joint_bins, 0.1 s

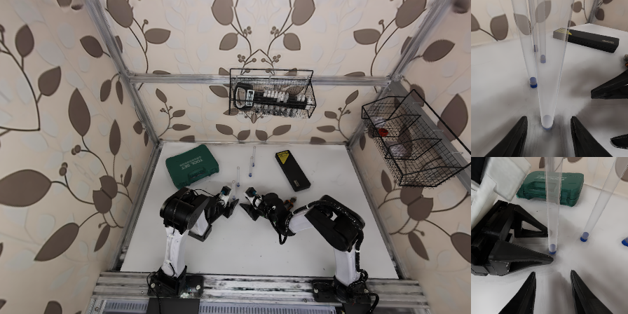R joints 43 118 44 49 -9 -4, 336 48 49, 55 73 -41, 80 -60 -1, 39. L joints -23 121 25 74 14 4, 365 106 30, 74 -58 -34, -61 -79 2, 51. Camera -98 69 918, 63 3 -78, 2 -100 -1

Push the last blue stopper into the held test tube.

128 128 128 128 128 128 111 129 126 124 121 128 129 144
